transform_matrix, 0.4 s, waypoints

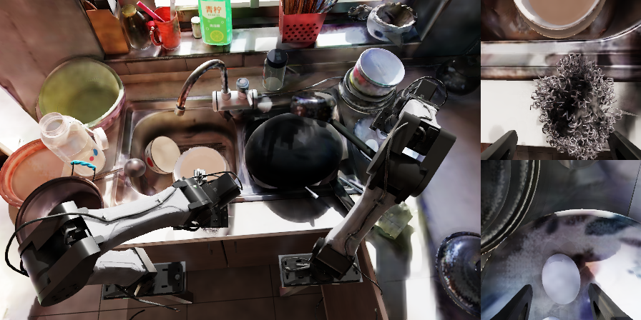R 389 -499 42, 36 -16 -92, -62 -78 -10, 60. L 148 77 40, 20 7 -98, 1 -100 -7, 92. Camera -109 -16 859, 46 -3 -89, -6 -100 0
right matrix: 0.700 -0.620 0.355 0.389 -0.608 -0.778 -0.160 -0.499 0.375 -0.104 -0.921 0.042; gripper: 0.060
left matrix: 0.980 0.008 0.199 0.148 -0.005 -0.998 0.065 0.077 0.199 -0.065 -0.978 0.040; gripper: 0.092

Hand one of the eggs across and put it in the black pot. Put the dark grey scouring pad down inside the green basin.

right matrix: 0.695 -0.599 0.397 0.406 -0.596 -0.789 -0.145 -0.501 0.401 -0.136 -0.906 0.029; gripper: 0.059
left matrix: 0.978 -0.008 0.208 0.162 -0.007 -1.000 -0.007 0.061 0.208 0.006 -0.978 0.016
